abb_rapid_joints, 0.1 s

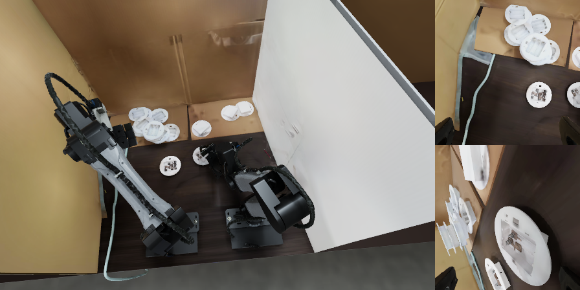R joints 25 69 8 25 -11 82, 247 2 47, 63 51 -59, -46 -37 -81, 92. L joints 39 62 85 -80 13 21, 201 264 313, 55 15 -82, 25 -97 0, 93. Camera -182 -25 923, 48 -2 -88, -9 -100 -3
T_ROB_R: MoveAbsJ [25.4,69.5,7.9,24.7,-10.6,82.3], vmax, fine, tool0;
T_ROB_R: g_MoveTo 91.9;
T_ROB_L: MoveAbsJ [39.1,62.4,84.7,-79.9,13.4,20.5], vmax, fine, tool0;
T_ROB_L: g_MoveTo 93.2;

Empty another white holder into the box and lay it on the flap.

T_ROB_R: MoveAbsJ [26.0,72.9,10.4,25.8,-9.9,82.8], vmax, fine, tool0;
T_ROB_R: g_MoveTo 93.2;
